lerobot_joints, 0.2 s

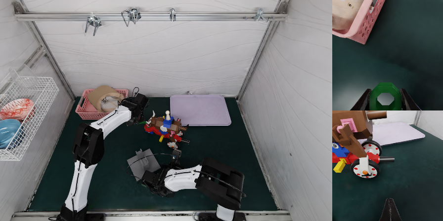R joints 71 101 47 -34 69 84, 247 -122 85, 85 -35 -39, -37 -93 4, 0. L joints -26 133 114 -49 -22 -43, 499 119 83, 46 18 -87, 38 -92 1, 40. Camera -125 -61 900, 65 -1 -76, -1 -100 0
{"right_j1.pos": 71.0, "right_j2.pos": 100.8, "right_j3.pos": 46.9, "right_j4.pos": -33.8, "right_j5.pos": 68.8, "right_j6.pos": 84.1, "right_grip.pos": 0, "left_j1.pos": -25.8, "left_j2.pos": 132.7, "left_j3.pos": 113.9, "left_j4.pos": -49.3, "left_j5.pos": -22.2, "left_j6.pos": -43.2, "left_grip.pos": 44}

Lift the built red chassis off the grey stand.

{"right_j1.pos": 71.0, "right_j2.pos": 100.8, "right_j3.pos": 46.9, "right_j4.pos": -33.8, "right_j5.pos": 68.8, "right_j6.pos": 84.0, "right_grip.pos": 0, "left_j1.pos": -24.6, "left_j2.pos": 132.2, "left_j3.pos": 113.3, "left_j4.pos": -47.9, "left_j5.pos": -21.1, "left_j6.pos": -42.3, "left_grip.pos": 40}
